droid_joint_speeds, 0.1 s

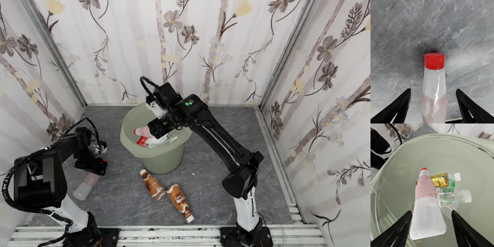R joints 44 114 132 -73 -3 1, 337 42 289, 35 43 -83, 71 -70 -7, 69. L joints 12 97 60 -54 1 29, 273 362 39, -3 0 -100, -31 -95 1, 80. Camera -128 -40 869, 64 -3 -77, -1 -100 2

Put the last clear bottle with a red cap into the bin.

[-0.06, -0.31, -0.43, 0.44, -0.04, -0.11, 0.22, -0.01, 0.09, -0.02, 0.00, -0.02, -0.03, 0.11]
